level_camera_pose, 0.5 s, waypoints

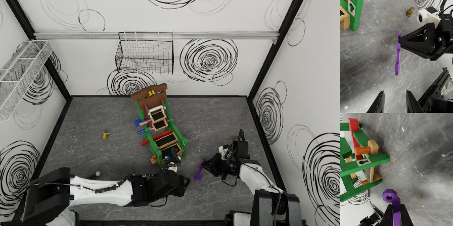R 166 819 377, -65 66 37, 56 75 -37, 9. L 67 779 293, 66 60 45, 75 -56 -35, 32. Camera 897, 1 77 64, 100 -1 0
R541705344435566537556575463009 L517695323566560545575444465032

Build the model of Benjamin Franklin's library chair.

R535700344425556535549583472000 L517695324567560545574443464032
